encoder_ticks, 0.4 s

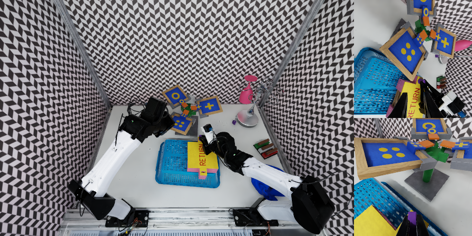R joints 36 76 42 9 1 -1, 339 -66 182, 75 51 -43, 57 -82 3, 9. L joints -33 86 100 -61 -1 -62, 330 95 321, 58 -37 -73, 29 -74 61, 24. Camera -107 58 905, 63 1 -78, -1 -100 -1
2455,2912,2530,2147,2065,2037,9,1675,3021,3188,1356,2041,1339,24

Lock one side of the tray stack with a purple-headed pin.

2562,2933,2557,2107,2330,2180,0,1675,3021,3188,1356,2041,1339,24
